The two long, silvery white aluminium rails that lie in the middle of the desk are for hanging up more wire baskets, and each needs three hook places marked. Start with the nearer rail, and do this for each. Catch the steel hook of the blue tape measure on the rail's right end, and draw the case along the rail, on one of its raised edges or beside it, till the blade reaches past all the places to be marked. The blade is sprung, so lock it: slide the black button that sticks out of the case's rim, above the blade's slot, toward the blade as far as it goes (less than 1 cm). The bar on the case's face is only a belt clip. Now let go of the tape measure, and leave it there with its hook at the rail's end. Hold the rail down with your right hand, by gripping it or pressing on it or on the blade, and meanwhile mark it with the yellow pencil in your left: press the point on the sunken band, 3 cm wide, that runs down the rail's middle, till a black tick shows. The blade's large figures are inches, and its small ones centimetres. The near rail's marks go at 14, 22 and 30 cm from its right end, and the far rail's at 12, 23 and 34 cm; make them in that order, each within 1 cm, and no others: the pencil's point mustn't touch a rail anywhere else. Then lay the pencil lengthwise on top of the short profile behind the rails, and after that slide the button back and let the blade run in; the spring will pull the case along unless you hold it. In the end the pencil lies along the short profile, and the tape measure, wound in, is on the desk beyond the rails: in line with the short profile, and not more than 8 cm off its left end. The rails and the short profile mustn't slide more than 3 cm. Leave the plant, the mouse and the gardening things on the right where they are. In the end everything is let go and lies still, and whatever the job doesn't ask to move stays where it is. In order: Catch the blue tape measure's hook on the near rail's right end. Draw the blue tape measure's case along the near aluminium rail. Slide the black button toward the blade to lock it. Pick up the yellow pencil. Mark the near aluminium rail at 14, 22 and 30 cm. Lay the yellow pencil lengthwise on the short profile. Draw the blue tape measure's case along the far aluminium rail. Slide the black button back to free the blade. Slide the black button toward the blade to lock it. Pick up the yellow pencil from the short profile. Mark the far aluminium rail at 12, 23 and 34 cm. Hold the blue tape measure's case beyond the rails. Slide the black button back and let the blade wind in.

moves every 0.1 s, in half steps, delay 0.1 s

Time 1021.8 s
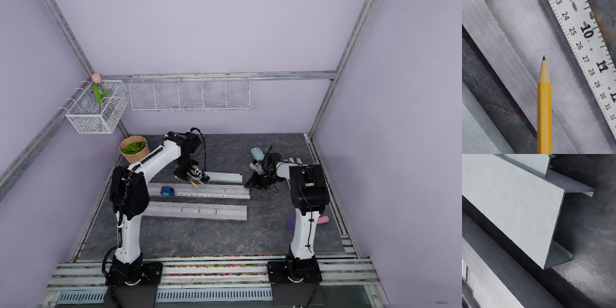C550 R517710373422562504562577516000 L451694372498600501451500413006

R506520490495500490500 L517498502
R506520490495500490500 L517502502
R506520490494500492500 L519504503
R506520490494500492500 L517504502
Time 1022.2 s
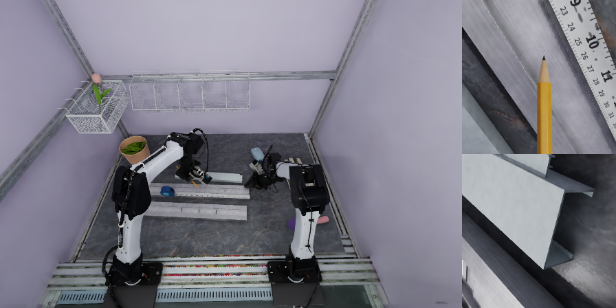C550 R517710373422562504562577516000 L452695372497600501451499413006

R506520490494500492500 L516502503
R506520490494500492500 L512500505
R506520490495500490500 L512498505
R506520490495500490500 L512498505
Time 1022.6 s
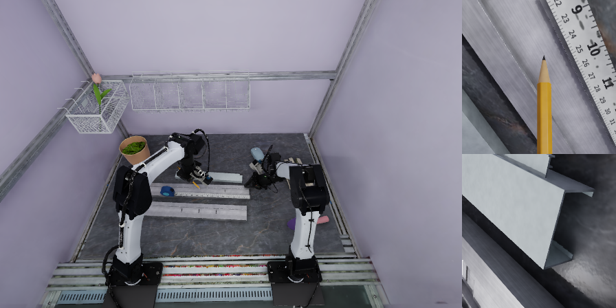C550 R517710373422562504562577516000 L453695371496600501451499413006

R506520490494500492500 L510498504
R506520490494500492500 L510498504
R506520490494500492500 L506496505
R506520490495500490500 L503496505
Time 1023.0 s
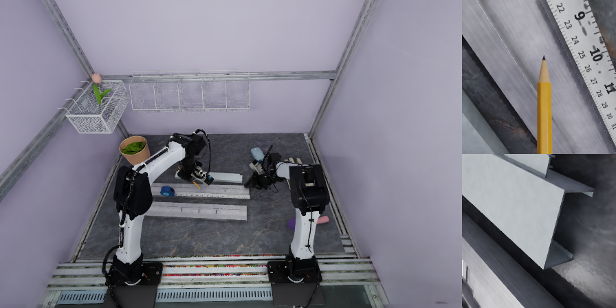C550 R517710373422562504562577516000 L454695371496600501452499412006

R506520490495500490500 L503496505
R506520490495500490500 L502498504
R506520490494500492500 L502498501
R506520490494500492500
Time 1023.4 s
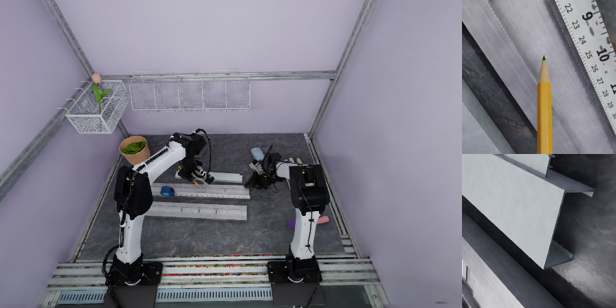C550 R517710373422562504562577516000 L454695372497600502452500412006

R506520490494500492500
R506520490495500490500 L498508499
R506520490495500490500 L498518496
R506520490494500492500 L497534495
R506520490494500492500 L495548490
R506520490494500492500 L495552490
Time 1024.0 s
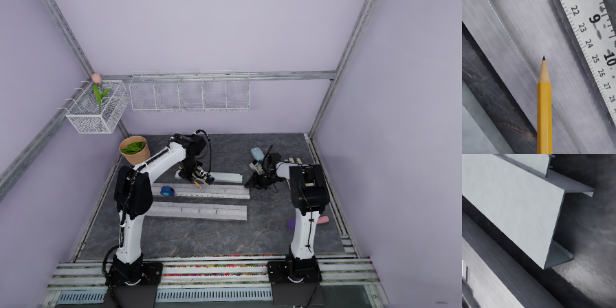C550 R517710373422562504562577516000 L454699372497600502452500412006

R506520490495500490500 L497548497
R506520490495500490500 L498540499
R506520490494500492500 L497536497
R506520490494500492500 L497536495
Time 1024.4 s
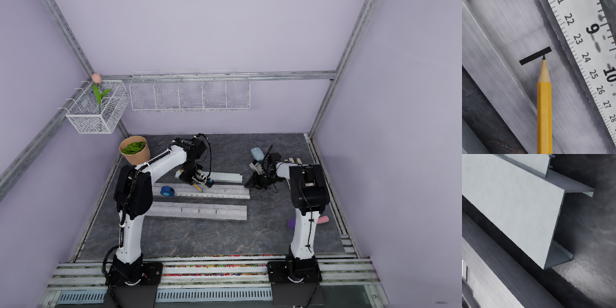C550 R517710373422562504562577516000 L454702372496600502452500412006

R506520490494500492500 L497534495
R506520490494500492500 L500532494
R506520490495500490500 L500532494
R506520490495500490500 L500526494498500499494
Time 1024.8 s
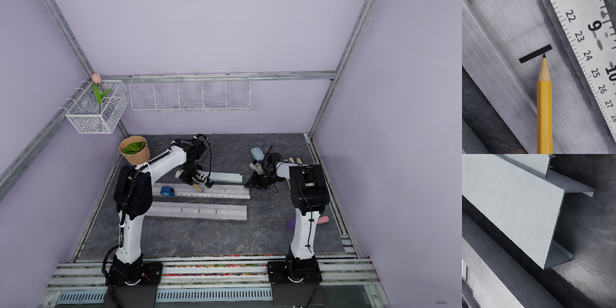C550 R517710373422562504562577516000 L454702372496600503452500412006

R506520490494500492500 L501522496
R506520490494500492500 L504480498509500492495
R506520490495500490500 L505440504521500489495
R506520490495500490500 L485410505523502489494
R506520490495500490500 L462382507523504489494
R506520490494500492500 L432404501512506495495
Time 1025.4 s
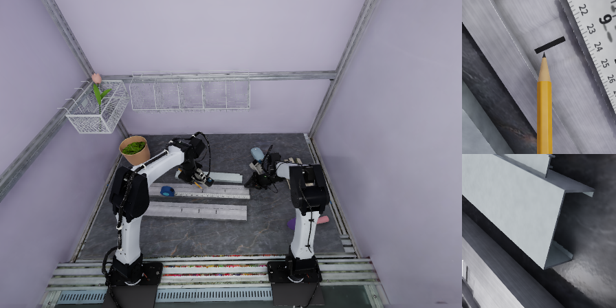C550 R517710373422562504562577516000 L454695373500599512452510413006

R506520490494500492500 L409440497499510504495
R506520490495500490500 L398472495491510511495
R506520490494500492500 L420484491489512509495
R506520490495500490500 L434496487491514508495
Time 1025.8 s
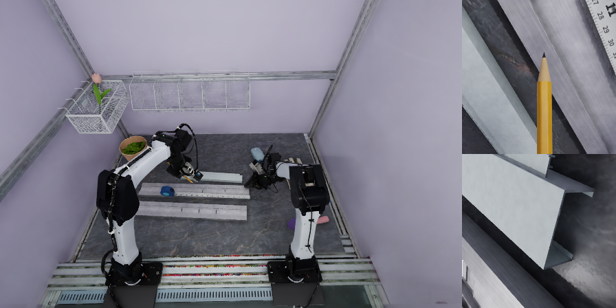C550 R517710373422562504562577516000 L440689374498599510451508413006

R506520490494500492500 L444504491492512506495
R506520490494500492500 L447512491492510506495
R506520490495500490500 L450516488491508508495
R506520490495500490500 L455520484491508508494
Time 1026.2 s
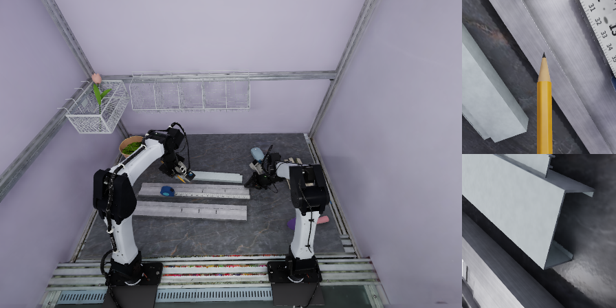C550 R517710373422562504562577516000 L434689375496600509447505415006

R506520490494500492500 L464520484492508506494
R506520490494500492500 L471518485490506505494
R506520490495500490500 L478518489495504503494
R506520490495500490500 L482520490495504503494
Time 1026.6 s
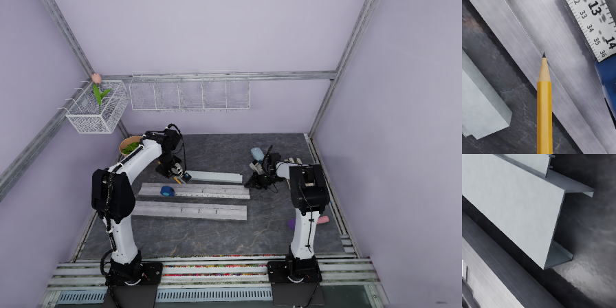C550 R517710373422562504562577516000 L431691375494600507445503416006

R506520490495500490500 L484526488495502503494
R506520490494500492500 L482528490
R506520490494500492500 L484526491
R506520490494500492500 L485520492
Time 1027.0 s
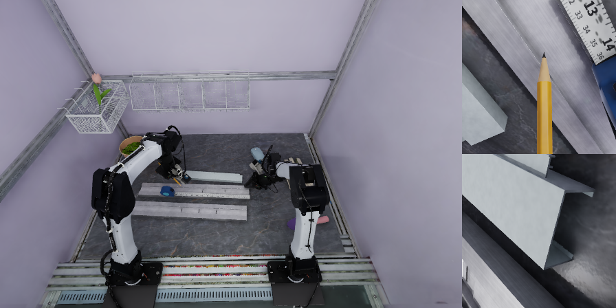C550 R517710373422562504562577516000 L430693374493600506445501417006

R506520490495500490500 L487516494
R506520490495500490500 L487514491
R506520490494500492500 L485514490
R506520490495500490500 L485514490
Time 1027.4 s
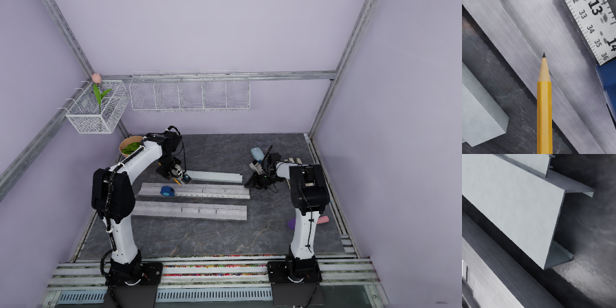C550 R517710373422562504562577516000 L430693375494600507445502417006

R506520490494500492500 L485512490
R506520490494500492500 L489510491
R506520490495500490500 L494506495
R506520490495500490500 L498502496
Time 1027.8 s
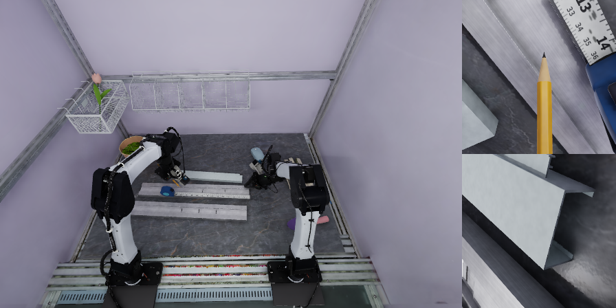C550 R517710373422562504562577516000 L429695373493600505444500417006

R506520490494500492500
R506520490494500492500
R506520490495500490500
R506520490494500492500
R506520490494500492500 L498508499
R506520490495500490500 L497516497
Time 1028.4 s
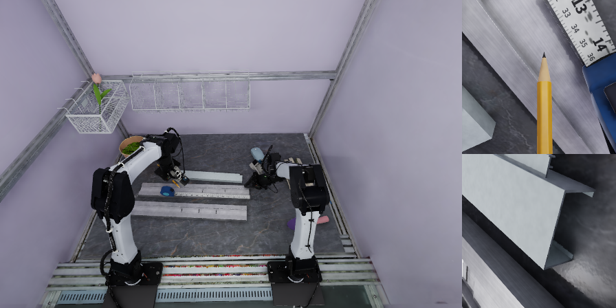C550 R517710373422562504562577516000 L429695373493600504444500417006

R506520490495500490500 L496530499
R506520490494500492500 L496536502
R506520490494500492500 L499538507
R506520490494500492500 L502538510
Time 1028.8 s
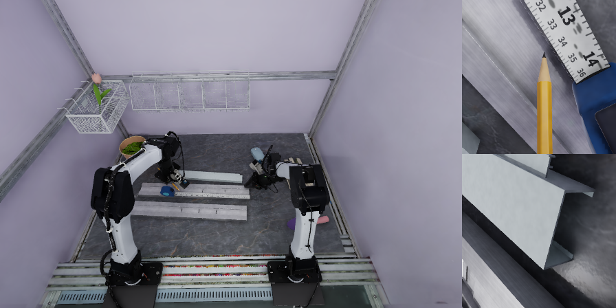C550 R517710373422562504562577516000 L428700371492600502444498417006

R506520490495500490500 L502530513
R506520490495500490500 L504528511
R506520490494500492500 L505526507
R506520490494500492500 L506522505
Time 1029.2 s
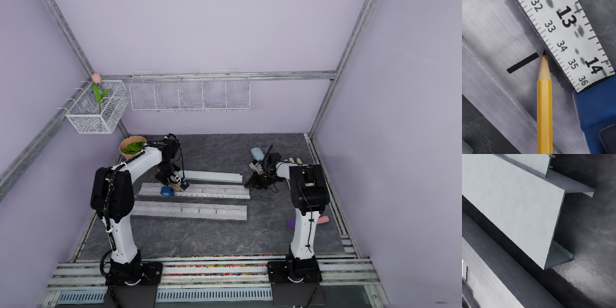C550 R517710373422562504562577516000 L427703372492600503444498417006

R506520490495500490500 L507520504
R506520490495500490500 L510520504
R506520490494500492500 L510518504
R506520490494500492500 L510516504
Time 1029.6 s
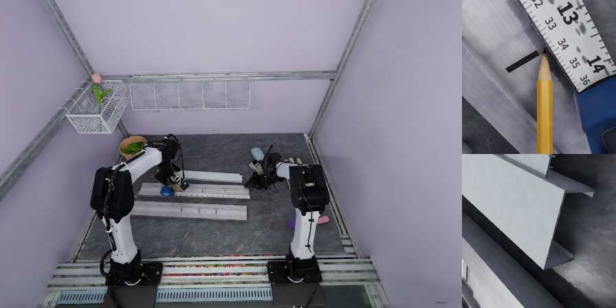C550 R517710373422562504562577516000 L426703372492600504444499417006

R506520490495500490500 L509482508511500494494
R506520490495500490500 L509448514521500492494
R506520490495500490500 L512412516529498488494
R506520490494500492500 L518378522536498484494
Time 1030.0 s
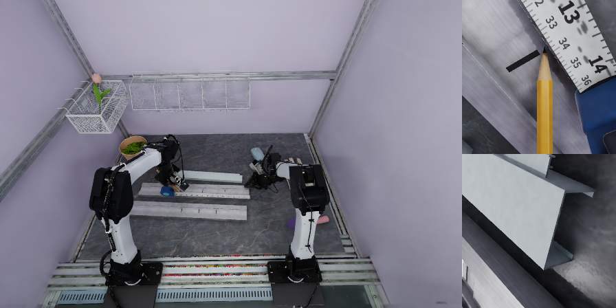C550 R517710373422562504562577516000 L427702373493599508444503417006

R506520490494500492500 L531386525525490474494
R506520490495500490500 L546410527511484467494
R506520490495500490500 L559442530493478459494
R506520490494500492500 L564470524480476456494
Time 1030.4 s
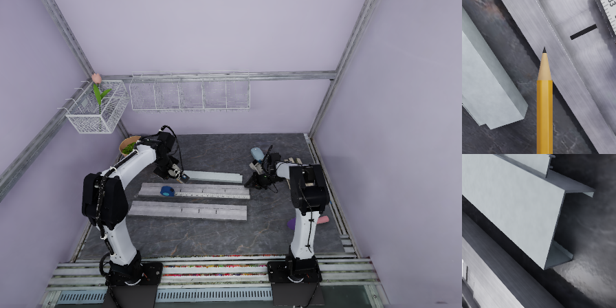C550 R517710373422562504562577516000 L432690379504598518450518416006

R506520490494500492500 L565490517472474454494
R506520490494500492500 L564494512470472452494
R506520490495500490500 L567486511471470451494
R506520490495500490500 L569480516474470451494
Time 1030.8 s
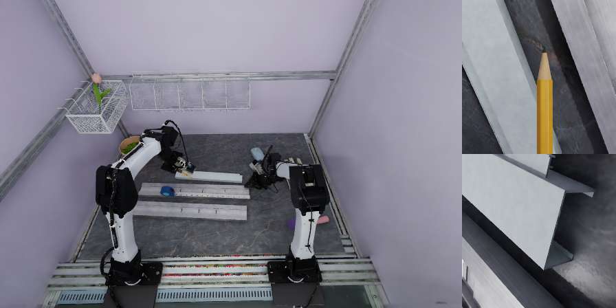C550 R517710373422562504562577516000 L439693383520598508462515409006

R506520490495500490500 L570482517473470449494
R506520490494500492500 L569486518473470449494
R506520490494500492500 L569490518473472449494
R506520490495500490500 L566492519474474451494
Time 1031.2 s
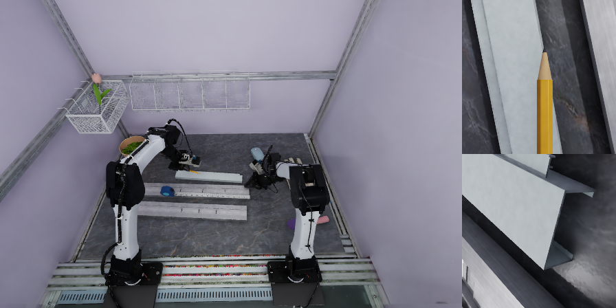C550 R517710373422562504562577516000 L448696386539592500477509403006

R506520490494500492500 L553482515482480460494
R506520490494500492500 L541484514490484469494
R506520490495500490500 L529484515496488478494
R506520490495500490500 L524488516499490480494
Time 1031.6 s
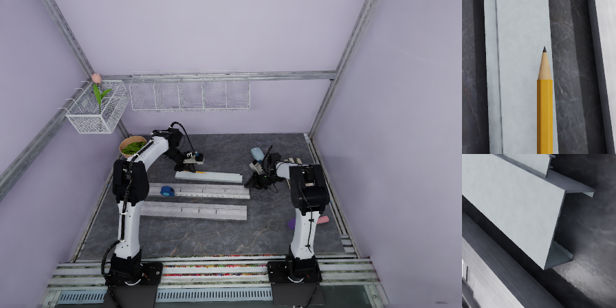C550 R517710373422562504562577516000 L455700387552585494487501401006

R506520490494500492500 L519496512496492483494
R506520490494500492500 L516502506496494486494
R506520490495500490500 L513498503496496489494
R506520490495500490500 L511498502498496490494
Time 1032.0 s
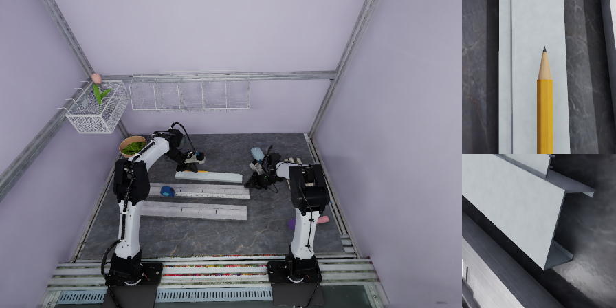C550 R517710373422562504562577516000 L456702388556583495491500400006

R506520490495500490500 L510496504498498490494
R506520490494500492500 L509500502498498490494
R506520490494500492500 L507496501499498492494
R506520490494500492500 L507492501499498492494
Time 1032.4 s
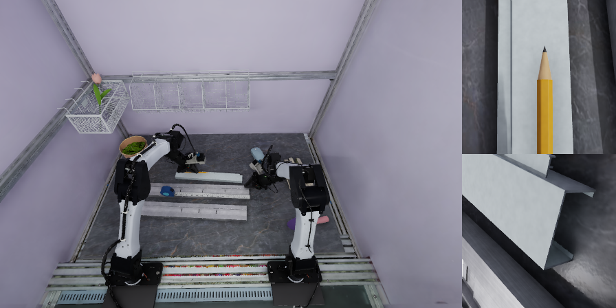C550 R517710373422562504562577516000 L457705389556583495491500400006

R506520490495500490500 L506486502499498492494
R506520490495500490500 L507480504499498492494
R506520490494500492500 L506480502499498492494
R506520490494500492500 L506480502499498492494
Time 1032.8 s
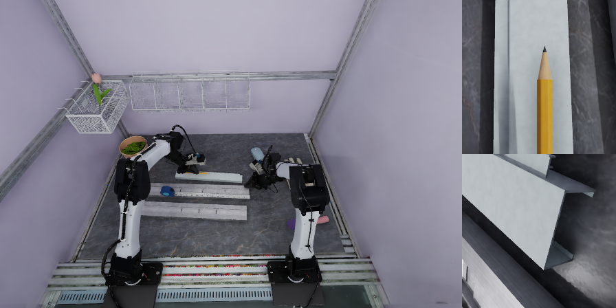C550 R517710373422562504562577516000 L457705389557582495491500400006

R506520490495500490500 L506482502500498494494
R506520490495500490500 L506484502
R506520490494500492500 L505484504
R506520490494500492500 L503486505
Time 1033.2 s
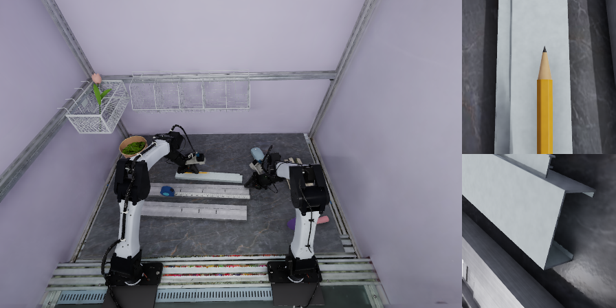C550 R517710373422562504562577516000 L457705389559581495492499400006

R506520490495500490500 L502488504
R506520490495500490500 L500494500
R506520490494500492500 L500496497
R506520490494500492500 L500496497
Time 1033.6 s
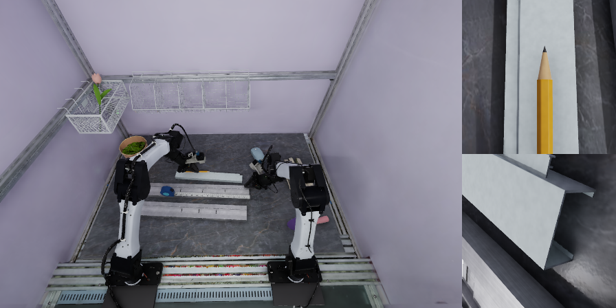C550 R517710373422562504562577516000 L458704390559580496492500400006

R506520490495500490500
R506520490495500490500
R506520490495500490500
R506520490495500490500
R506520490495500490500
R506520490495500490500
R505494497502500491500 L500506500502500504494
R506468502511500494500 L499514502502500507494
R506440508521500494500 L499530502502500515494
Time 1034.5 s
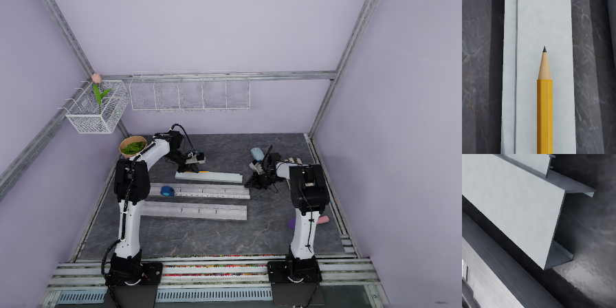C550 R517710373422563505563576516000 L458704389559580495492500400006

R504410514528500495500 L495546503503498521494
R502410515527500500500 L496544502503500521494
R497418519524500506500 L498544499500500518494
R495438514517498507500 L497542497500500516494
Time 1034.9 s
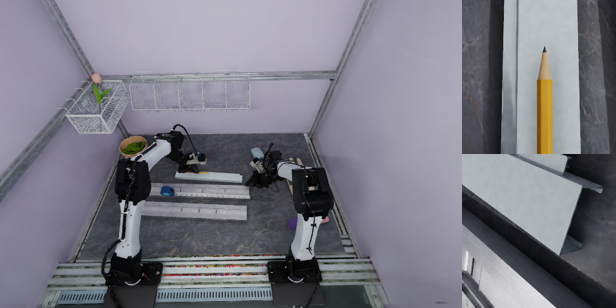C550 R518705373426566509567572521000 L457706389554584496493501400006

R495450512512498508500 L494538498498498511494
R495452512512498508500 L494536498498500509494
R495452512512498508500 L495534496498500509494
R495452512515498508500 L497532495496500507494
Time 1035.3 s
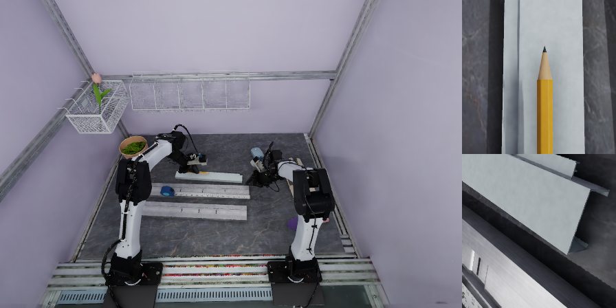C550 R518705373426567509567571520000 L457707390552586497493501400006

R494452513515498508500 L497532495496500507521
R495456512512498508500 L498532493498500506521
R496472510508498507500 L500530494498500506515
R498488506 L500524494
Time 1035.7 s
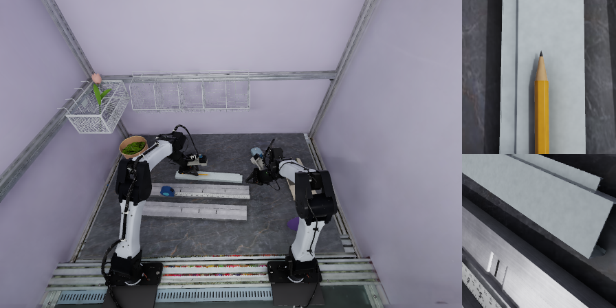C550 R517699374425565512565571525000 L457708389550586497493501400025

L500512500
L499508502
R483496495496502502500 L499482504504500498500
R464488492495502503500 L502456507510500498500
